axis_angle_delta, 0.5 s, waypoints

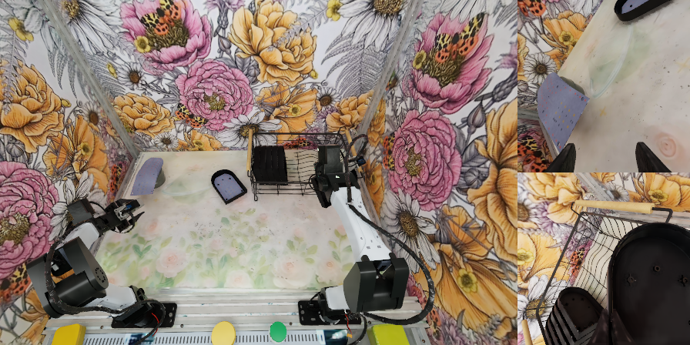R 406 -335 260, 72 -31 -61, -69 -41 -60, 4. L 346 397 119, 77 -39 -51, -63 -54 -56, 55. Camera -125 -78 890, 64 0 -77, -1 -100 -1

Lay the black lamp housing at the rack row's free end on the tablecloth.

right position: -15.2 -4.6 -11.6; rotation: -0.25 0.81 -0.53 41.5; gripper: 0.0
left position: 0.5 3.6 0.0; rotation: 0.02 -0.94 -0.33 20.7; gripper: 5.6
